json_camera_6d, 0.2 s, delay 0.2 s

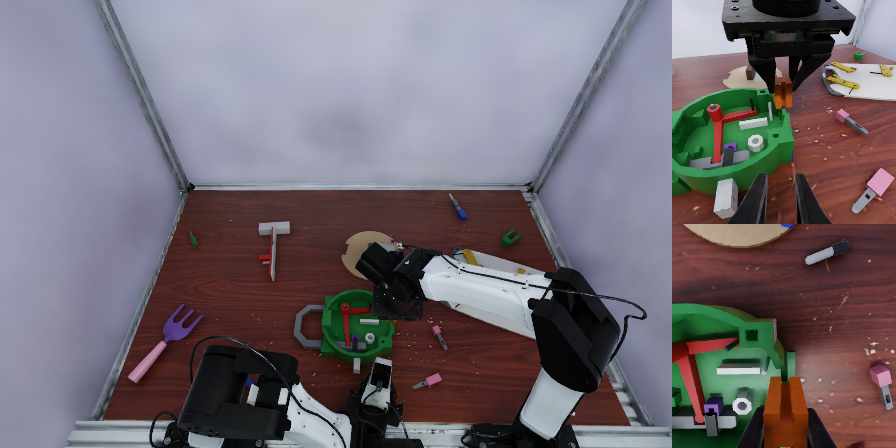R 130 198 852, 2 44 90, 100 5 -5, 24. L 94 303 771, 26 -55 79, 96 19 -19, 22. Camera 862, -2 -66 -75
{"right": {"position": [0.130, 0.198, 0.852], "rotation": [0.063, -0.897, 0.437, 0.998, 0.046, -0.048], "gripper": 0.024}, "left": {"position": [0.094, 0.303, 0.771], "rotation": [0.051, -0.810, -0.584, 0.963, 0.195, -0.186], "gripper": 0.022}}

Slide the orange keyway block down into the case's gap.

{"right": {"position": [0.129, 0.200, 0.853], "rotation": [0.053, -0.892, 0.448, 0.999, 0.041, -0.035], "gripper": 0.000}, "left": {"position": [0.094, 0.303, 0.772], "rotation": [0.051, -0.810, -0.584, 0.963, 0.195, -0.186], "gripper": 0.022}}
